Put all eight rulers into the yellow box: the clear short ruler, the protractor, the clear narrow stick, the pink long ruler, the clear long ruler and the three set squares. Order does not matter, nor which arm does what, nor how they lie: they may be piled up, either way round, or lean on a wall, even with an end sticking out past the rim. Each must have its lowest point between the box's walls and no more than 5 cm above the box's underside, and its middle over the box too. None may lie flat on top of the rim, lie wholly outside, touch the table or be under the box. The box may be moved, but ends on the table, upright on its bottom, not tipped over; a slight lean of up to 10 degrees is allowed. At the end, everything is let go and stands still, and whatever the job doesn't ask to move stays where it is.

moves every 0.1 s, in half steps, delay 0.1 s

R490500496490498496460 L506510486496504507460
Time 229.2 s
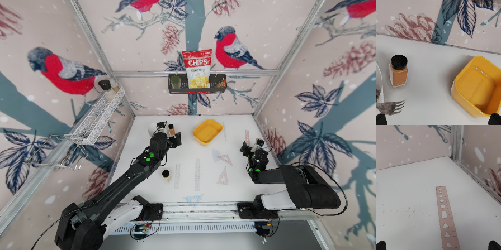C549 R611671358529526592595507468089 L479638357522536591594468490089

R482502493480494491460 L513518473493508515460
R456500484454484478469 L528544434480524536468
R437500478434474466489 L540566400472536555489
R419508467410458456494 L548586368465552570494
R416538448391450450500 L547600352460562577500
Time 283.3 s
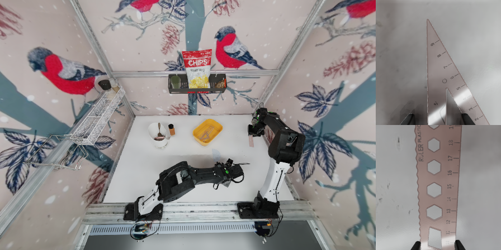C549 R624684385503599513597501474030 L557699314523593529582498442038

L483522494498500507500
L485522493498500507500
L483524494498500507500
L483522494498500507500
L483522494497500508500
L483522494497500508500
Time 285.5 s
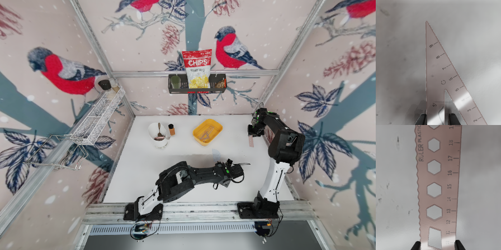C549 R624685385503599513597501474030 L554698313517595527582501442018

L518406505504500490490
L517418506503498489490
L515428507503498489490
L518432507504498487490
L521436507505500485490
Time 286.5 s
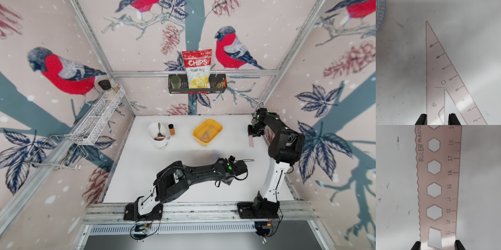C549 R624685385503599513597501474030 L556686313520594527582500442018

hold
L497512500
L497512500
L497512500
L497512500
L499512499
L499512499
L497510500
L497510500
L497510500
L500508500
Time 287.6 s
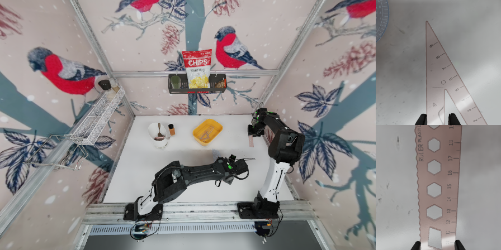C549 R624685385503599513597501474030 L556684313521594528582499442018

L500506500
L500506500
L500506500
L499506501
L500504500
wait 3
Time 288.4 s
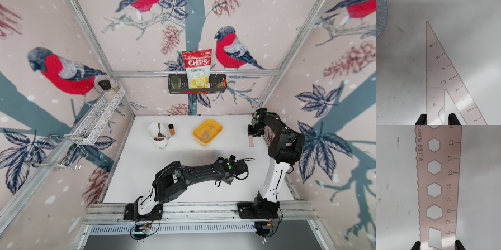C549 R624685385503599513597501474030 L556685313521594528582499442018

hold
L497490514
L494480528503502500490
L487454565509506497490
L483426600511510495490
L478412635516514493490
L475408649519518490490
L473428648520522492490
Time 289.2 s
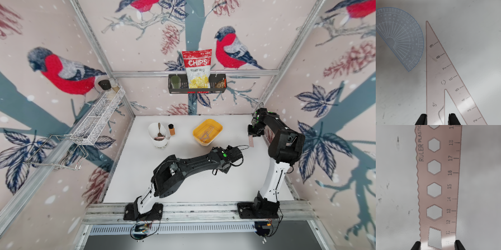C549 R624685385503599513597501474030 L553679330522592532581501441018

L475450644521526493490
L483466644523528492490
L490478648521528490490
L490486651523528492490
L492484653524528491490
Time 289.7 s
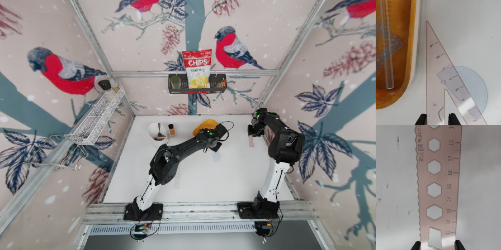C549 R624685385503599513597501474030 L545673361527587541576507435018

L492478653526528489490
L494474653526528489490
L499484634524526491490
L501500613521524490490
L504530568514520495490
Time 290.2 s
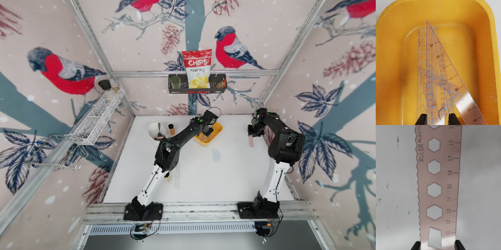C549 R624685385503599513597501474030 L539674392534580549570514430018

L513546540510516493490
L518552519509512492490
L518556513509510492490
L520542509506508492490
L521520513507506490490
